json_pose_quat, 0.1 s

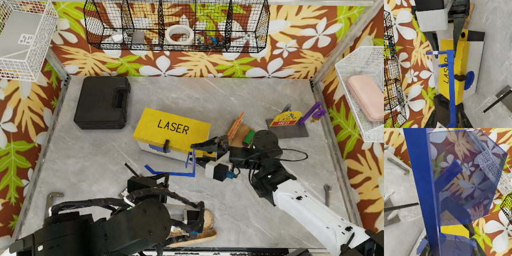R 288 -14 253, 13 99 -7, 71 -4 70, 37. L 185 52 345, 69 -35 -64, -65 11 -76, 22. Camera 66 -2 834, 46 -1 -89, 1 -100 1
{"right": {"position": [0.288, -0.014, 0.253], "rotation": [0.222, -0.325, -0.656, -0.644], "gripper": 0.037}, "left": {"position": [0.185, 0.052, 0.345], "rotation": [0.186, -0.547, 0.720, -0.383], "gripper": 0.022}}

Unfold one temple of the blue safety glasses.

{"right": {"position": [0.276, -0.011, 0.276], "rotation": [0.225, -0.275, -0.660, -0.662], "gripper": 0.026}, "left": {"position": [0.187, 0.055, 0.337], "rotation": [0.193, -0.558, 0.716, -0.373]}}
